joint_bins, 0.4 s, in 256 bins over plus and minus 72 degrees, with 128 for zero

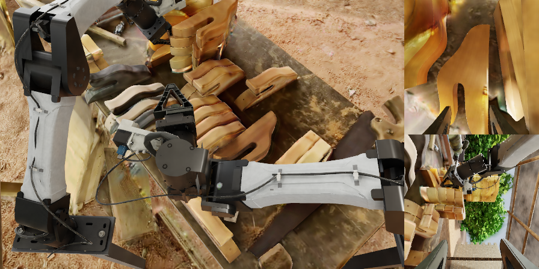R joints 83 146 118 26 73 -89, 226 171 197, 98 18 -1, 0 2 100, 63. L joints -13 141 128 -55 19 38, 537 234 68, 27 -39 -88, -81 -58 1, 47. Camera -97 95 657, 47 3 -88, 4 -100 -2

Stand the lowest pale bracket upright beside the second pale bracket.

128 128 128 128 128 128 175 128 128 129 128 128 128 134
